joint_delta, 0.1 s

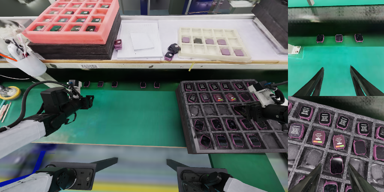R joints -43 90 65 -43 -26 -54, 308 -487 135, 56 9 -82, 26 -96 7, 60. L joints 1 82 33 8 0 0, 371 305 79, 75 1 -66, 2 -100 0, 60. Camera 119 -40 565, 48 3 -88, 3 -100 -2

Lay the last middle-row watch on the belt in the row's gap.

R492512521502469479500 L500500500500500500499
